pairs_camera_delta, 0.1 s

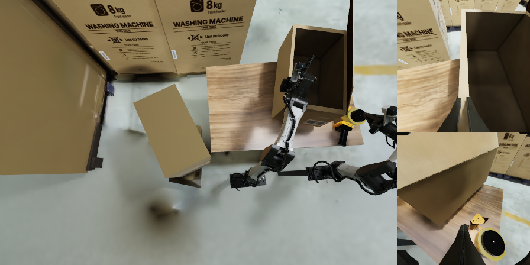R 836 -88 955, -43 -66 62, 87 -49 8, 0. L 467 -273 982, 19 -64 75, 98 16 -11, 9. Camera 1193, -5 -22 -97

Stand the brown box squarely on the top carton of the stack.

L: position x=-56 y=+6 z=-50 rotation rx=+4.4 ry=+0.1 rz=-5.3 grip=-9
